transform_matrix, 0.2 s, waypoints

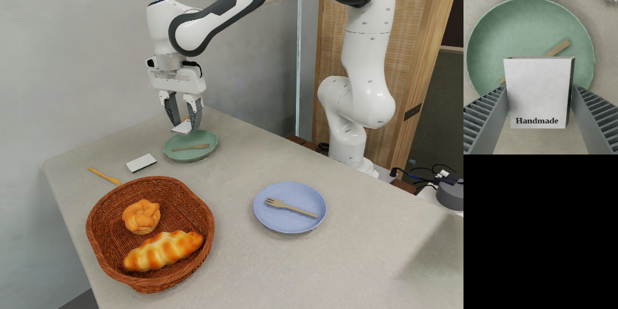R 379 -373 86, 1 0 -100, 33 -94 0, 72. Camera 745 412 514, -47 -69 -56, -78 62 -11
matrix: 0.943 0.334 0.014 0.379 0.334 -0.943 0.004 -0.373 0.015 0.001 -1.000 0.086; gripper: 0.072

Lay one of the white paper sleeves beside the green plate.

matrix: 0.970 0.242 -0.005 0.383 0.242 -0.970 -0.003 -0.421 -0.005 0.002 -1.000 0.080; gripper: 0.068
